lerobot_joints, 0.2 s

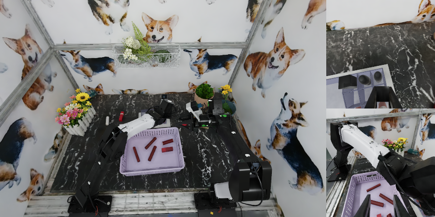R joints 0 79 64 -37 -80 -48, 286 -128 292, 8 98 -16, 99 -9 -5, 32. L joints -43 136 113 -18 -26 -23, 507 -71 111, 79 -13 -59, -15 -99 2, 16. Camera -129 -44 889, 64 -2 -77, -3 -100 0
{"right_j1.pos": 0.0, "right_j2.pos": 78.6, "right_j3.pos": 64.2, "right_j4.pos": -36.6, "right_j5.pos": -79.6, "right_j6.pos": -47.9, "right_grip.pos": 35, "left_j1.pos": -42.9, "left_j2.pos": 136.3, "left_j3.pos": 112.6, "left_j4.pos": -17.6, "left_j5.pos": -26.3, "left_j6.pos": -22.8, "left_grip.pos": 17}

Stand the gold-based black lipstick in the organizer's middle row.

{"right_j1.pos": 0.0, "right_j2.pos": 78.6, "right_j3.pos": 64.2, "right_j4.pos": -36.6, "right_j5.pos": -79.6, "right_j6.pos": -47.9, "right_grip.pos": 35, "left_j1.pos": -42.9, "left_j2.pos": 138.1, "left_j3.pos": 110.2, "left_j4.pos": -15.3, "left_j5.pos": -26.2, "left_j6.pos": -23.0, "left_grip.pos": 0}
